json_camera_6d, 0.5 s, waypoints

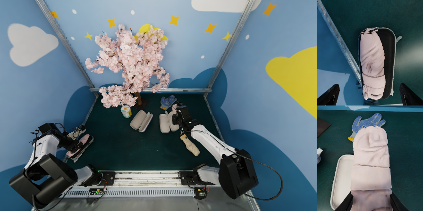R 137 83 768, -7 -12 99, 100 -4 7, 45. L -555 247 690, -19 38 91, 84 54 -5, 89. Camera 803, 2 -63 -78
{"right": {"position": [0.137, 0.083, 0.768], "rotation": [-0.032, -0.992, -0.119, 0.997, -0.040, 0.068], "gripper": 0.045}, "left": {"position": [-0.555, 0.247, 0.690], "rotation": [0.504, -0.754, 0.422, 0.843, 0.536, -0.049], "gripper": 0.089}}

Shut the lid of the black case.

{"right": {"position": [0.076, 0.102, 0.791], "rotation": [0.036, -0.982, -0.183, 0.996, 0.021, 0.084], "gripper": 0.040}, "left": {"position": [-0.557, 0.235, 0.693], "rotation": [0.467, -0.761, 0.450, 0.861, 0.508, -0.032], "gripper": 0.091}}
